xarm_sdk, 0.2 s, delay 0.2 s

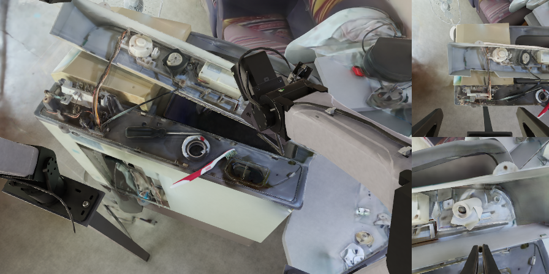R 303 -87 103, 53 -5 -84, -23 -97 -9, 7. L 268 355 326, 47 0 -88, 2 -100 0, 92. Camera -76 -77 705, 42 16 -89, 36 -93 0
right.set_servo_cartesian([302.8, -87.4, 103.4, -174.0, -31.9, -16.7])
right.set_gripper_position(61)
left.set_servo_cartesian([268.0, 355.2, 326.0, 179.8, -28.3, 1.0])
left.set_gripper_position(850)

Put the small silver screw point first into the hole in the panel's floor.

right.set_servo_cartesian([349.0, -42.1, 106.5, -166.6, -44.8, -10.7])
right.set_gripper_position(29)
left.set_servo_cartesian([268.0, 355.2, 326.1, 179.8, -28.3, 1.0])
